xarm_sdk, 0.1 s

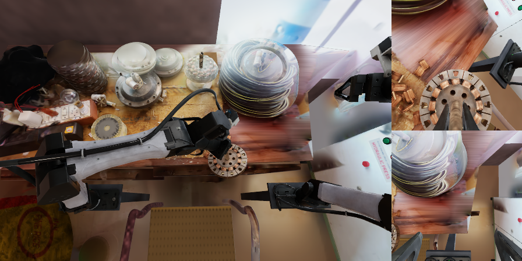R 272 -445 304, 46 1 -89, 0 -100 -1, 92. L 173 -106 134, 11 -65 -75, -69 -60 42, 14. Camera 3 6 708, 36 -1 -93, -1 -100 0
right.set_servo_cartesian([272.5, -445.4, 303.6, -179.4, -27.4, -0.5])
right.set_gripper_position(850)
left.set_servo_cartesian([172.7, -105.9, 134.2, 150.9, -30.7, -33.2])
left.set_gripper_position(130)

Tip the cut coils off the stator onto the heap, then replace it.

right.set_servo_cartesian([272.5, -445.5, 303.7, -179.4, -27.4, -0.5])
left.set_servo_cartesian([172.4, -125.0, 190.6, 164.3, -40.6, -37.9])
left.set_gripper_position(0)
